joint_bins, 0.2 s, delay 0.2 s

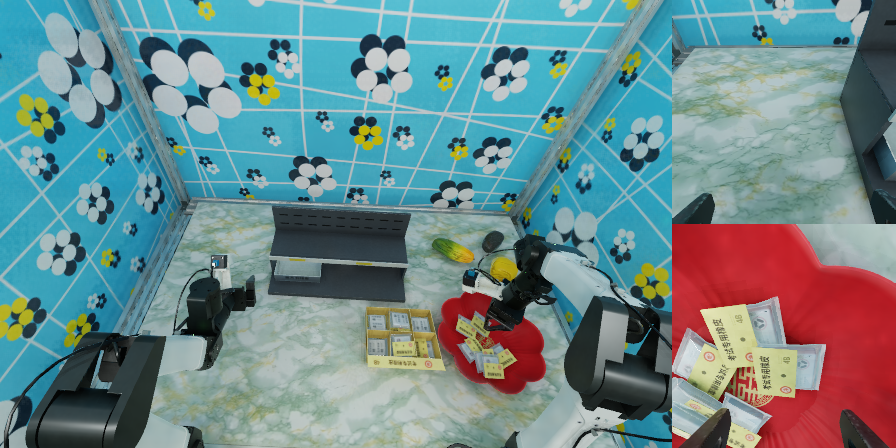R joints -13 106 78 -64 -8 -69, 323 -354 66, -2 15 -99, 83 -55 -10, 66. L joints -1 89 22 43 -2 -2, 388 304 82, 92 2 -40, 3 -100 1, 93. Camera -51 45 797, 67 0 -74, 3 -100 3

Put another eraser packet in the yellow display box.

129 131 122 137 128 129 180 128 128 128 128 128 128 255
